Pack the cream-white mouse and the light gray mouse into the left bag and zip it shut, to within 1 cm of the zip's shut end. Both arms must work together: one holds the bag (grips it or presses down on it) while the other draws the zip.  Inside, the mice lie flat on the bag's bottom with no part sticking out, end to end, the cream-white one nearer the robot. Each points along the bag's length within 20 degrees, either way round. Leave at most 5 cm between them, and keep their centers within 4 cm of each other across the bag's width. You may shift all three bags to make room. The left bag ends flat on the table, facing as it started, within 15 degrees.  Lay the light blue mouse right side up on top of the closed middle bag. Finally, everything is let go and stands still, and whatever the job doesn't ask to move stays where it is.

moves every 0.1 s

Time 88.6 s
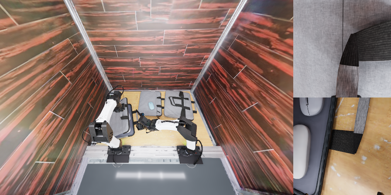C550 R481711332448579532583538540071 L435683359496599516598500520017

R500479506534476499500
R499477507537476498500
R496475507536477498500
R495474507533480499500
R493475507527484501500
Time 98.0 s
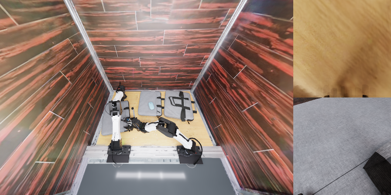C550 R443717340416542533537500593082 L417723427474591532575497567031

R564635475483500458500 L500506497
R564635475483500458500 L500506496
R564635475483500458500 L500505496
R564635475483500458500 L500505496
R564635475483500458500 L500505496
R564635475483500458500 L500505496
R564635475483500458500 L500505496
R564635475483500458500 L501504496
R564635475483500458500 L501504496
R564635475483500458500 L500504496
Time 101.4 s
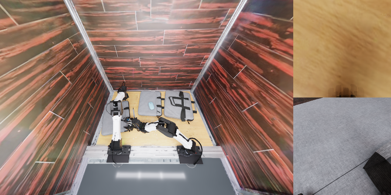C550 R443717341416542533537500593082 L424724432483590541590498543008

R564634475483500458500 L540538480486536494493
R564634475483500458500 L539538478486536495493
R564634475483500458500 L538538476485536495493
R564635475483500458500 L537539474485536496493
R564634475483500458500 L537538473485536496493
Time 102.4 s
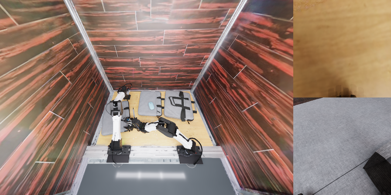C550 R443717341416542533537500593082 L438724432512590542597499474008

R564634475483500458500 L526497490500529501493
R564634475483500458500 L521498492500522501493
R564634475483500458500 L517498494500515501493
R564634475483500458500 L514498495499510501493
R564634475483500458500 L512498496499508501493
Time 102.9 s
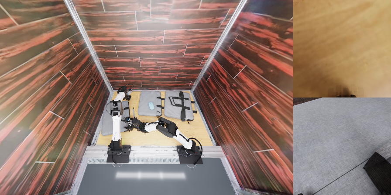C550 R443717341416542533537500593082 L441724431519590539591499458008

R564634475483500458500 L511498497499506501493
R564635475483500458500 L510498497499505501493
R564635475483500458500 L510498497499505501493
R564635475483500458500 L509499497499505501493
R564635475483500458500 L511513486494508502493
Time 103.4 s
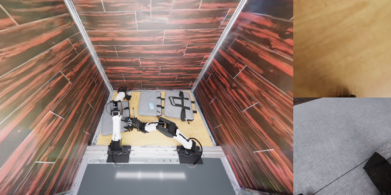C550 R443717341416542533537500593082 L441724431519590539590499457008

R564634475483500458500 L513529474488511503493
R564634475483500458500 L520525470489519502493
R564634475483500458500 L526522467489525501493
R564634475483500458500 L527519464490529501493
R564634475483500458500 L526517463490531501493
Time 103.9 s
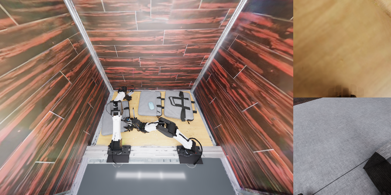C550 R443717341416542533537500593082 L445724428526590534580499440008

R564634475483500458500 L524515463491532502493
R564634475483500458500 L521514463492533502493
R564634475483500458500 L518514463493533502493
R564634474483500458500 L516514463493533503493
R564634475483500458500 L513513464494532503493
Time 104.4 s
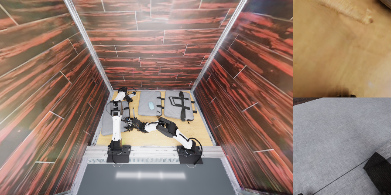C550 R443717341416542533537500593082 L450724421535590524557499418008

R564634475483500458500 L511513465496532503493
R564634475483500458500 L509513467497532503493
R564634475483500458500 L508512468498533503493
R564635475483500457500 L507512461496525503493
R564634475483500458500 L507511453493518503493
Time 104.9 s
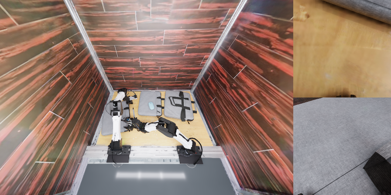C550 R443717341416542533537500593082 L453724410541591510525499403008

R564634475483500458500 L508510448494511503493
R564634475483500458500 L509510447494506503493
R564635475483500458500 L510510446495503503493
R564634475483500458500 L511510447495502504493
R564634475483500457500 L510509448495501504493
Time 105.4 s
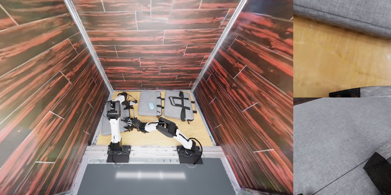C550 R443717341416542533537500593082 L455724392542591506517499402008

R564635475483500457500 L510509448495500504493
R564634475483500458500 L509509449495500504493
R564634475483501458500 L509508448495500504493
R564634475483500458500 L508506456496500503493
R564635475483500457500 L508504462497500503493
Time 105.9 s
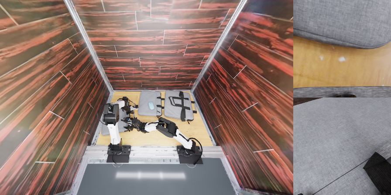C550 R443717341416542533537500593082 L459724375542591506518499402008

R564634475483500457500 L507502471498500502493
R564634475483500458500 L506500477499500502493
R564634475483500458500 L504500484
R564634475483500458500 L503501490
R564634475483500458500 L502501493
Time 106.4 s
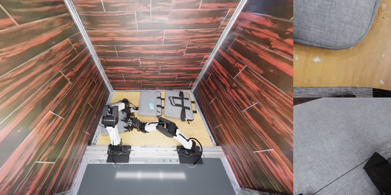C550 R443717341416542533537500593082 L460724370542591507518499402008

R564634475483500458500 L502501494
R564634475483500458500 L502501494
R564634475483500458500 L502501494
R564634475483500458500 L502501494
R564634475483500458500 L502501494
R564634475483500458500 L498500506499500501493
R564635475483500457500 L494500519500500500493
R564635475483500457500 L494500519
R564634475483500458500 L496500516
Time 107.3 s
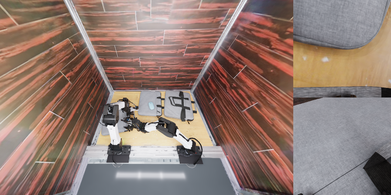C550 R443717341416542533537500593082 L459724372542591505518497402008

R564634475483500458500 L498498509502500500535
R564635475483500458500 L498496508502500500535
R553612479485500464500 L498487510503500500528
R542589484488500471500 L497481519508500502505
R531568488491500478500 L491459520509500503500
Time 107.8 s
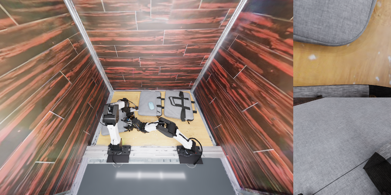C550 R442717341415541533537500593082 L459724369542591498518489402045

R519546493493500484500 L486437520510500502500
R510523496496500490500 L469429519512501501500
R501500500498500497500 L454427515514502500500
R504482499498500497500 L441438508512495502500
R507464498498500497500 L438448503508488505500
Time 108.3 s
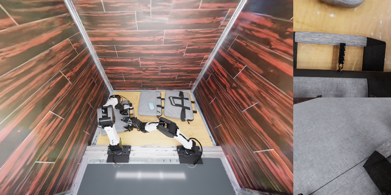C550 R443716340416544533537500593082 L442710369541591499528486405045

R511455503500499494460 L452459504507485507540
R513451509503497492460 L464464508508483508540
R518471520507493484467 L472468513509479509526
R523493531510490476487 L474471515509476510506
R528509537512486469493 L472475514508470510500
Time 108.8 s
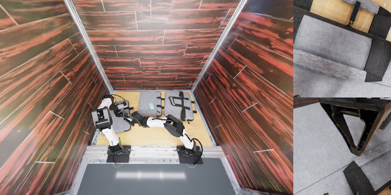C550 R449702347422554532531489594031 L429706365533594501552483416089

R532517536512483466500 L470479515508466511500
R532520532512479465500 L469480517510462512500
R533529530510477463500 L468480519512460512500
R532539523506477464500 L466479521514458512500
R531543517503479466500 L464479524515457512500
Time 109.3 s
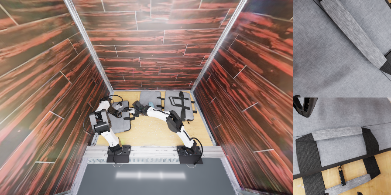C550 R459700364439573529505467594031 L420708360521598506586485451089

R527539508500482472500 L463479525517456512500
R521531503499485478500 L463478525518456512500
R514525497498490485500 L465476525519460511500
R509520495497493490500 L467474527520464511500
R506518496497496494500 L472473529520473510500
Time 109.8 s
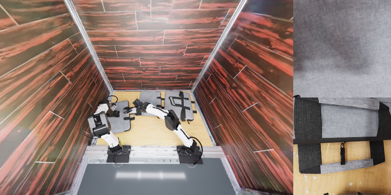C550 R465705366451584523486466593031 L411711358507599513600493497089

R503515498498498496500 L476473529520479509500
R501514499498498497500 L480471529519487508500
R501514499498499498500 L484470529518493508500
R500513500498499498500 L486469529518497508500
R500508499 L488469528517499508500
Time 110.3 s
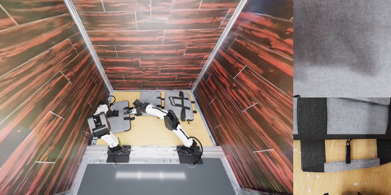C550 R466709366453586521483468593031 L408711359503599515599495511089

R499503500 L488469527517500508500
R499498500 L489470527517500508500
R498496500 L490472525515500507500
R499498500 L492480520511500505500
L494489514507500503500
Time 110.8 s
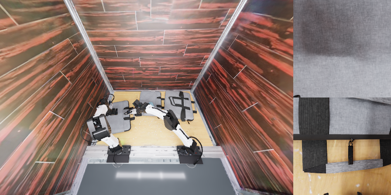C550 R465709366453586520483469593031 L406705364498596527599499512089

L496493510504500502500
L498495506
L499497503
hold
hold
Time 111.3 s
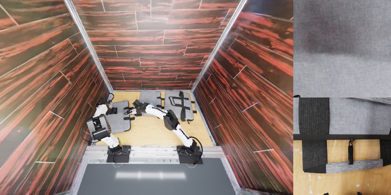C550 R465709365453586520483469593031 L405704366496595530599500512089

hold
R490509506501501503500 L501513499
R480520511501502505500 L500526499
R473527515502502506500 L501537498
R473532515501502506500 L502546495
R481523509501502505500 L502542496497501498500
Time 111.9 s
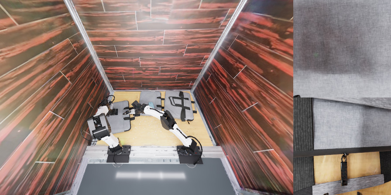C550 R460716369450584522485467593031 L405709366496595532599501512089

R487509505501502504500 L501535498
R488503504501501504500 L501525499
R486505505501501503500 L502522497
R486512504 L505520491496501498500
R489519501 L508520486493501497500
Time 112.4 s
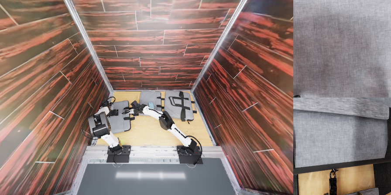C550 R455719373447581524487464592031 L404715368495594533599501512089

R494518498 L512526480490501495500
R495514496 L514532474487501494500
R497508495 L518540466483501492500
R497506495 L521543461481502491500
R498506494 L525547453478502489500
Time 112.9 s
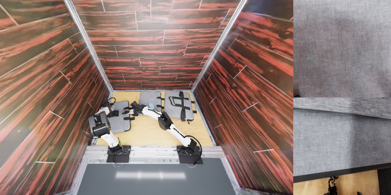C550 R454722374447581524487464592031 L405718366496595530599500512089

R498506495 L531556443473502487500
R499507494 L530554444474502487500
R499508494 L530553445474502487500
R499508495 L530552445474502487500
R500507496 L530551445474502487500
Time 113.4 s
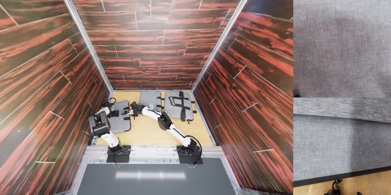C550 R453723372447582523487465593031 L405718366496595530599500512089

R501504499 L530551445474502487500
R502501501 L530551445474502487500
R502501501 L530551444474502487500
R501501501 L530551445474502487500
R502501501 L530551445474502487500
L530551445474502487500
L530551445475502487500
L530551445474502487500
L530551445474502487500
L530551445475502487500
L530551445474502487500
L530551445474502487500
L530551445475502487500
L530551445474502487500
L530551444474502487500
L530551445475502487500
R501502500500500500480 L530551445474502487500
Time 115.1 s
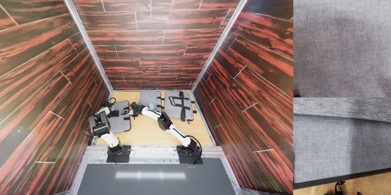C550 R453723372447582523487465593026 L405718366496595530599500512089

R501503500500500500480 L530551445475502487500
R501501501500500500479 L530551445475502487500
R500500501500500500487 L530551445474502487500
R500499502500500500490 L530550445475502487500
R500499502500500500490 L530551445475502487500
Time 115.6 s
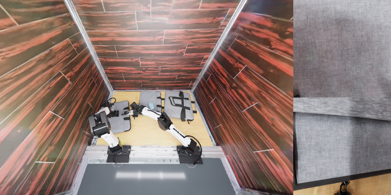C550 R453724372447582522487466593011 L405718366496595530599500512089

R500499502500500500490 L530551445474502487500
L529550446475502487500
L530550445475502487500
R500498490498500499490 L530551445474502487500
R501498480496499498490 L530551445474502487500
R505500467492500494490 L530551445474502487500
R508503453488500489490 L530551444474502487500
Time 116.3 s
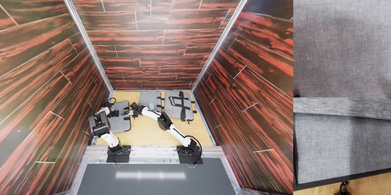C550 R453724371448582523489467594011 L405718366496595530599500512089

R512502440486500486490 L530551444474502487500
R515502426483499482490 L530551445474502487500
R518503417482498480490 L530551445474502487500
R520502412482497480490 L530551445474502487500
R520501414484496482491 L530551445474502487500
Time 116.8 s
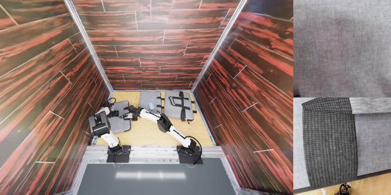C550 R456724357461591517491478597010 L405718366496595530599500512089

R519500419485496485491 L530551445474502487500
R516498431488496489491 L530551445474502487500
R513496443490496492491 L530551445474502487500
R509495452492497494492 L530551444474502487500
R506493457493498496492 L530551444474502487500
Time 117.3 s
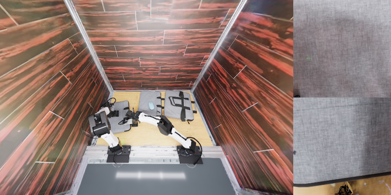C550 R461724340472596508489489599009 L405718366496595530599500512089

R504493459491506498492 L530551444474502487500
R501491459489514499492 L530551445474502487500
R497490460487520501492 L530551445474502487500
R494489462487523502492 L530551445474502487500
R490487463487525504492 L530551445474502487500
